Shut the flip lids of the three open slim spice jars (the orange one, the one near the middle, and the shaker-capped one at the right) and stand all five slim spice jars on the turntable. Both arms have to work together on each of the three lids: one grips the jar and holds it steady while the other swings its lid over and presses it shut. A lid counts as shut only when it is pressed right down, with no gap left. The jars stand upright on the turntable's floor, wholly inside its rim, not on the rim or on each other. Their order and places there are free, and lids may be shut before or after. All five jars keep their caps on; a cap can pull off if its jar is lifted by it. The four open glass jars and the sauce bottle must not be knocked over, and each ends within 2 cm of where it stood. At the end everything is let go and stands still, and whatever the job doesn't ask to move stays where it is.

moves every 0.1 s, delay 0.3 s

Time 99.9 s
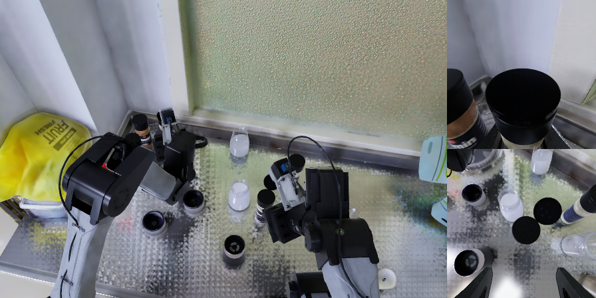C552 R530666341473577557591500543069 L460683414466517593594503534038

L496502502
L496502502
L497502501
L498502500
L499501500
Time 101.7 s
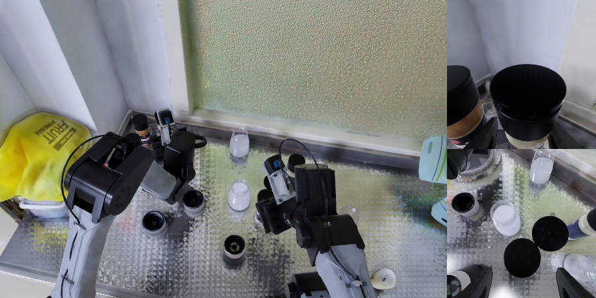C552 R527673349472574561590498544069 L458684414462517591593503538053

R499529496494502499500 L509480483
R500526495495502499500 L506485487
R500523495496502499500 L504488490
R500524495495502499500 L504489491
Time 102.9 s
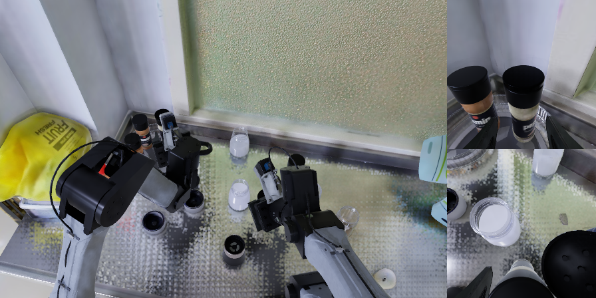C552 R524684355471575559590500544069 L461679407463516592593501537053

R502513490497501499500
R502513491497501499500
R502510493497501499500
R501504497
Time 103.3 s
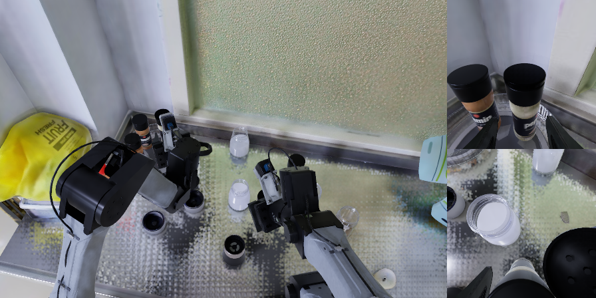C552 R524685354472576559590500543069 L461680406463516592593502537053

R501501499
R500501499
hold
hold
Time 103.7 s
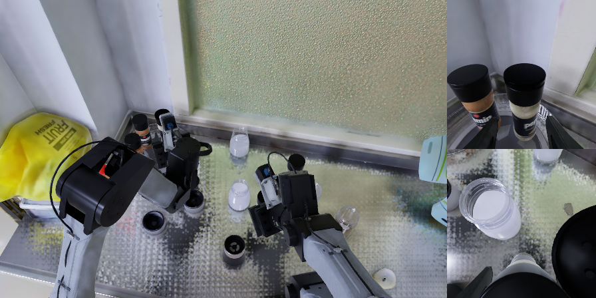C552 R525688353473578557590500543069 L461680406463516592593502537053

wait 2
R500501499500500500460
R500501499500500500460
R500500499500500500460
R500500500500500500463
R500500500500500500463
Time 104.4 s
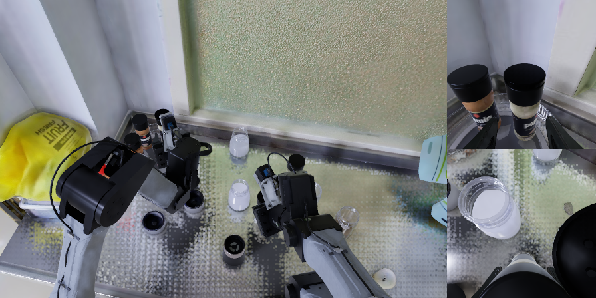C552 R525688353473578557591500542049 L461680406463516592593502537053

R500500500500500500463
hold
hold
hold
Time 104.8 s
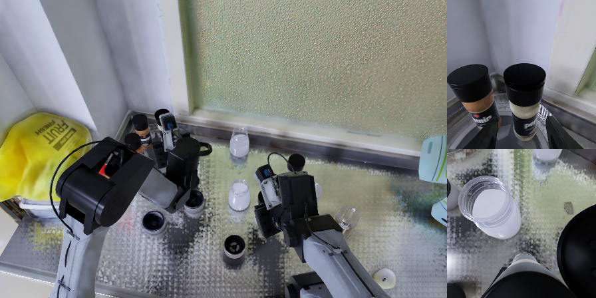C552 R525688352473578557591500542038 L461680406463516592593502537053

hold
R500491500
R500483500
R500474502
R499464508504500500490
R498467513506500501490
R498473514507500501490
R498482510505500501490
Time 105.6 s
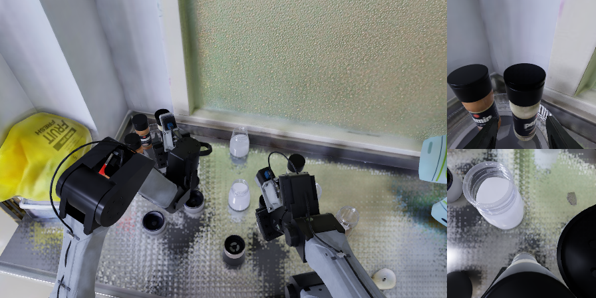C552 R526687349474581552591501542038 L461680406463516592593502537053

R499485509504500501490
R499485509504500501490
R499485509504500501490
R499487508504500501490
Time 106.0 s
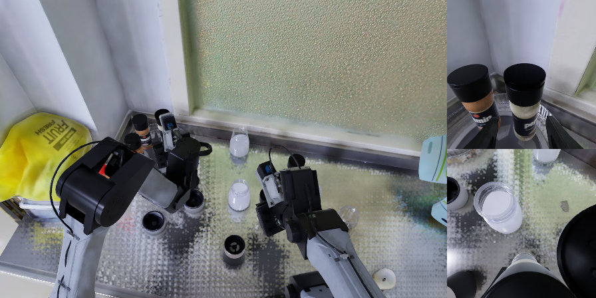C552 R525683350474580555591501542038 L461680406463516592593502537053

R499493504
R500497502
R500498501
R500498501
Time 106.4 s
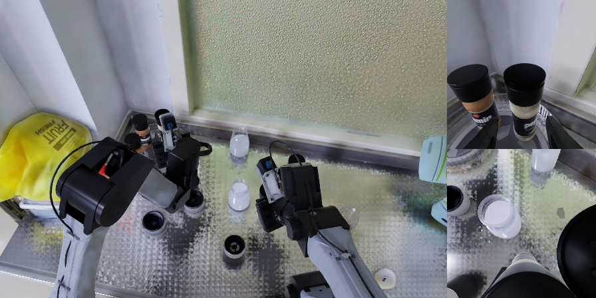C552 R525680352474578557591500542038 L461680406463516592593502537053

R499498501
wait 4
L503495486497503500509
L505490473494507500509
L507486476496506499500
L510479475497508496500
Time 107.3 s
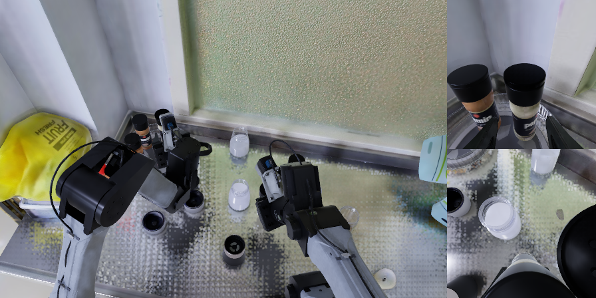C552 R525680352474578557591500542038 L461680406463517592593503537055

L509483469494509497500
L508484463493510497500
R496490494 L507480463494511496500
R493481488500498500490 L504482462493511496500
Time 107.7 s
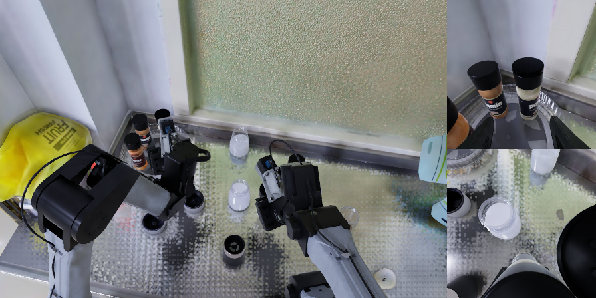C552 R525680352474578557591500542038 L461677397469524592595507530062

R491474486 L501484462492511496500
R487470489501499499490 L498485464492512495500
R483469490 L495486465492512495500
R482469491500501498490 L493488464492512496500
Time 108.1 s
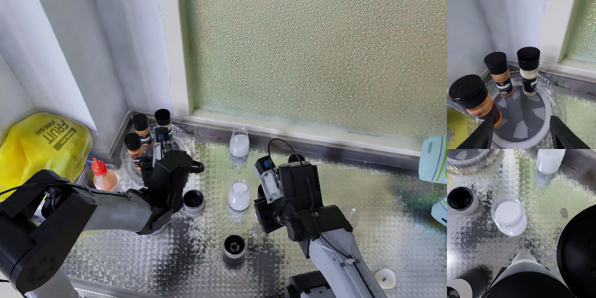C552 R523676349471578556590501544038 L461672383480534592598508519062

R479475501501503498490 L489489466492512497500
R475482511500504498490 L485490468491512497500
R473490517499504497490 L483491469491512498500
R484496514499505497490 L490495481494509498500
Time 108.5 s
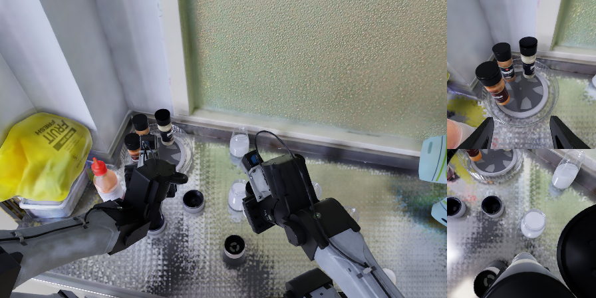C552 R515664345466577555586502551038 L459666370492544590600507506062

R484498517501505498490 L491496481494510499500
R480501522501503498490 L486500476492510501500
R472499527502502498490 L481495471492511501500
R482503518500502497490 L490493481496509500500
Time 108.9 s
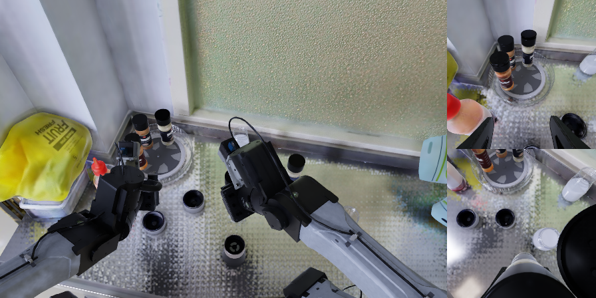C552 R505660348467578553586502551038 L453662360502551586600502496062

R483506518500501497490 L496494482496509500500
R479504523502501498490 L496493480495509500500
R472507528502500497490 L493490477495509500500
R482508518500501496490 L498483487500507499500
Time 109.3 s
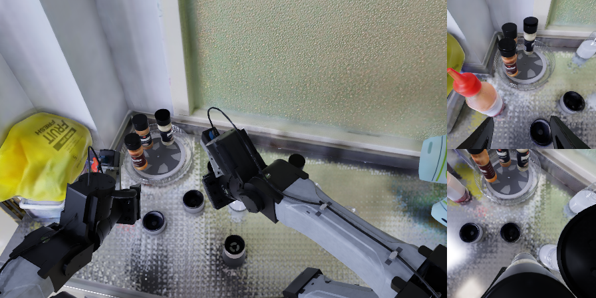C552 R496660355467578553586502551038 L447661351509557582599501489062

R483509519501501497490 L503481497503505499500
R479508523 L504484503502503500500
R473511528501500498490 L502487503
R483512519500500497490 L502487503
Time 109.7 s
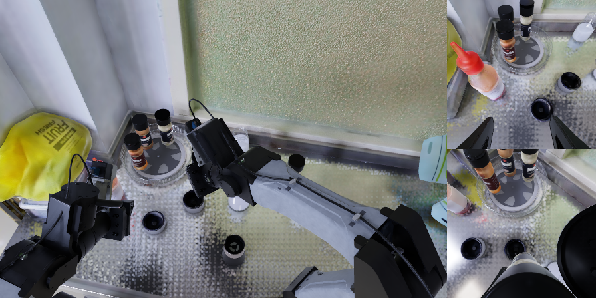C552 R487662362466578552585502552038 L444662344513562578599500483062

R483512519500500497490 L501487503
R478512521501499497490 L501491503
R471515527501498498490 L500496502
R481515517501499497490
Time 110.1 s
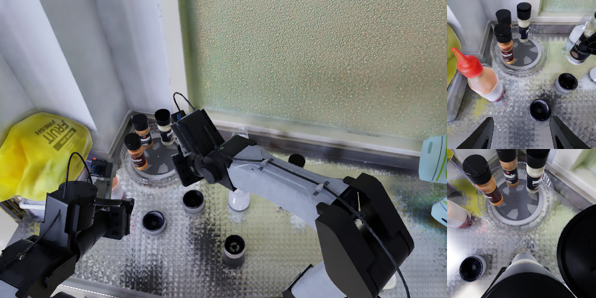C552 R479664370466578552585502552038 L445660344515561578598500482062

R482516517500499497490
R478516520501498497490
R472518525501498498490
R481517516500498497490
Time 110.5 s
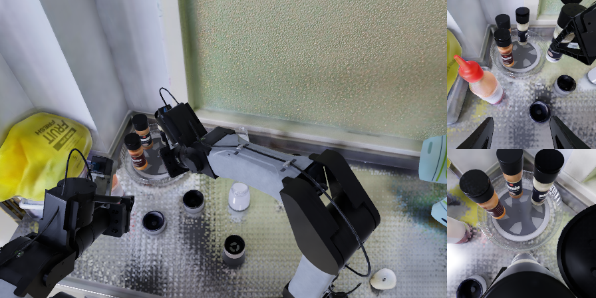C552 R472668377466578552585502553038 L445659344515561578598501481062

R486522510500497497490
R489523507501497497490
R490526506500497497490
R493524503499498496490
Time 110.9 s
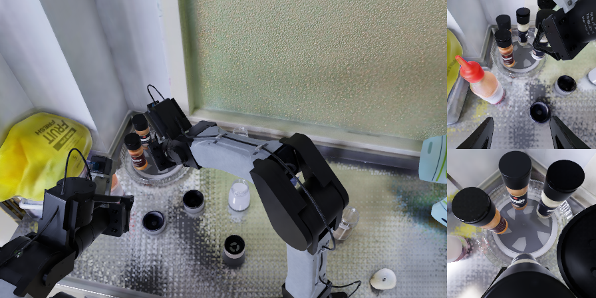C552 R464672385465578552584502554038 L445658344515561578598501481062

R495521501500498497490
R497517500501498498490
R499518497500498497490
R502522494499498496490
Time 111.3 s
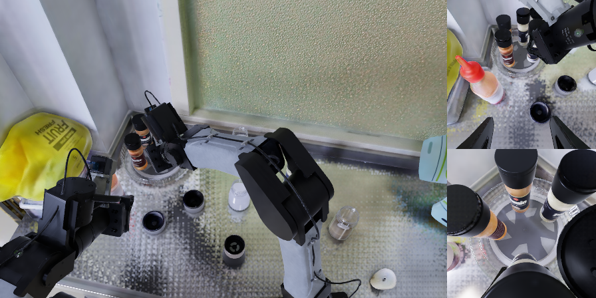C552 R461678387465578552584501554038 L445658344515561578598501481062

R503526493498498495490
R505528492498498494490
R506531490497498494490
R507530489497498494490
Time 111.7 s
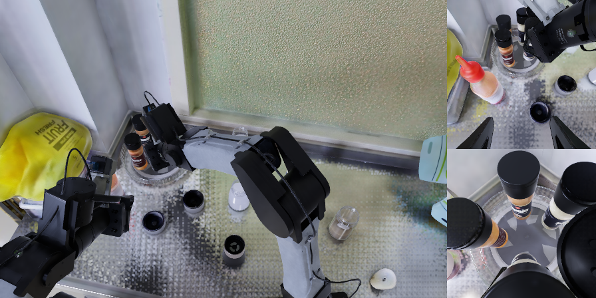C552 R459678389463576554584502554038 L445658344515561578598501481062

R506527489497498494490
R506523490497498494490
R506522490497498494490
R506521490497498494490
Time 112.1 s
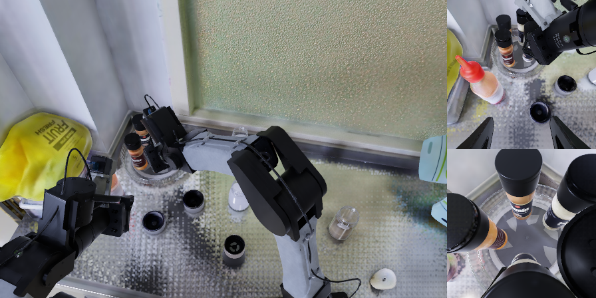C552 R459680389463575555584502554038 L445658344515561578598501481062

R506521490497498494490
R505518492498499495490
R504511495499499497490
R502504499
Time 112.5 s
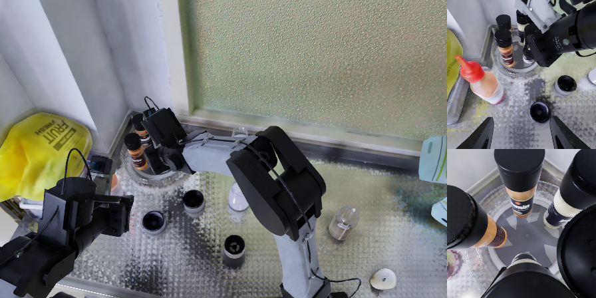C552 R459682389463576554584502555038 L445658344515561578598501481062

hold
hold
hold
hold
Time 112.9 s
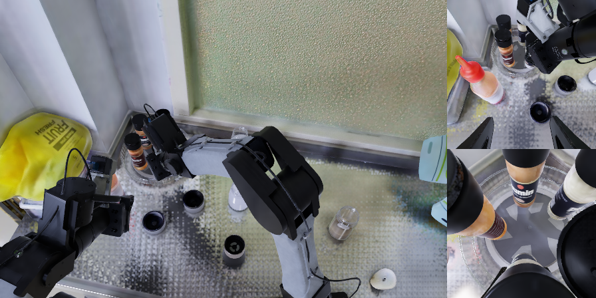C552 R460686387465578552583500556038 L445658344515561578598501481062

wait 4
R501500500500501500534
R501501500500501500534
R501500500500501500528
hold
hold
hold
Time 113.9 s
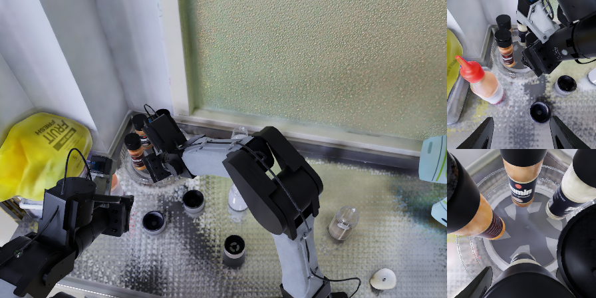C552 R460686387466578552583499556069 L445658344515561578598501481062

hold
R503486493
R507474487
R506473488
R505458490503500503500
R508454487502500503500
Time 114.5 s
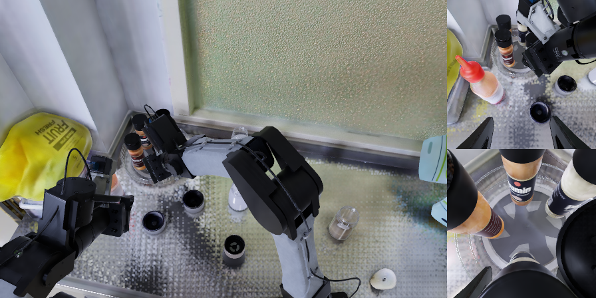C552 R461686387466579552583499556070 L445658344515561578598501481062

R507457487502500503500
R507452488503499505500
R510452487503498505500
R508459490502498505500
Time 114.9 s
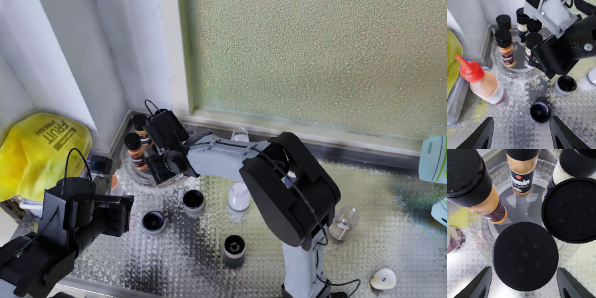C552 R465679381468581550583498556070 L445658344515561578598501481062

R516474492502494511500
R527492492500489515500
R526499492499489512500
R524504490499486512500 L509502510505500499500
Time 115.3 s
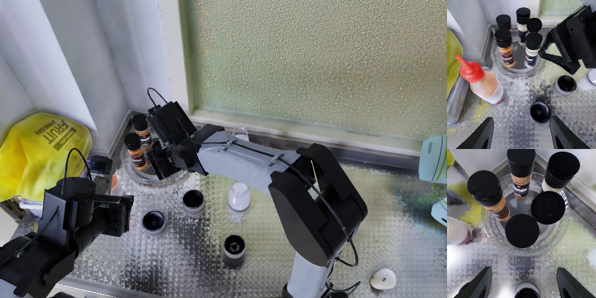C552 R468668378466579551583499556070 L445658344515561578598501481062

R520507488499483515500 L517505520509500498500
R517505487499484513500 L515512516506500499500
R508503495499484513500 L515529512502499501500
R498498503500482515500 L519529517505498501500
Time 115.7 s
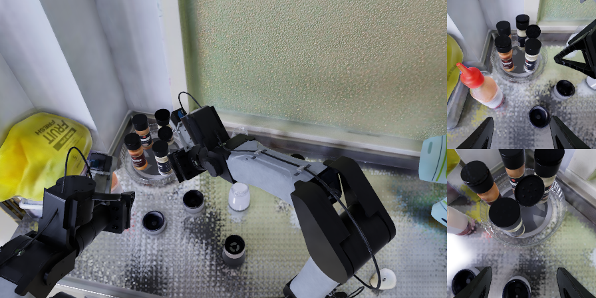C552 R478671376453574548578510562070 L447655347517555582598500480062

R497500505500483515500 L520529517505498501500
R493507509498483514460 L512538518504497501500
R487505514498482515460 L506541521507497501500
R486502517498483514460 L502543519506498502500
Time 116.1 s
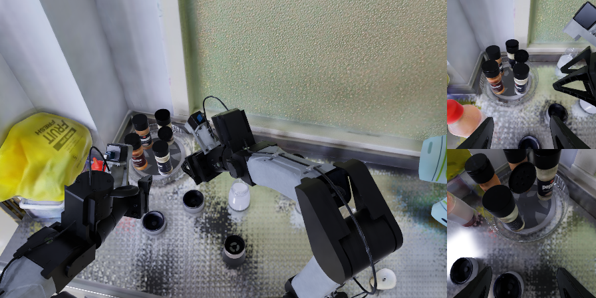C552 R482673377440568542570519569070 L454655355520545587598498478062

R481491528501484516469 L498546518505499503500
R479484532503484516480 L495543517505499504500
R480485531503486515500 L494542514503500504500
R484486523503488513500 L495538507501501505500
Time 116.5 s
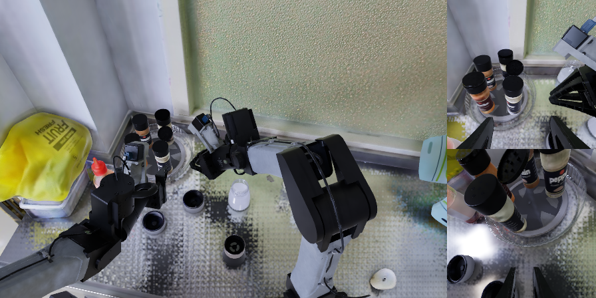C552 R480681382428563528557533575010 L461662367520530593598497480062

R487487518502490511500 L496531503500501504500
R489485517503491510500 L498526500500501504500
R492486517503492509500 L497523499500501503500
R494487515502493508500 L497520499499501503500
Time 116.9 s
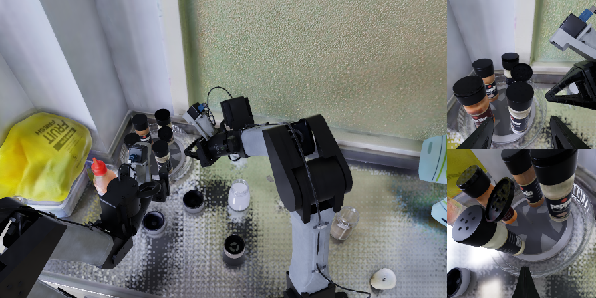C552 R474682390419555519545539580000 L460670376518520596598498482062

R496489513502494507500 L497516499499501502500
R496489511502495506500 L499512500500501502500
R497490511502495506500 L499510501501501501500
R497490512501495506500 L500509502502501501500
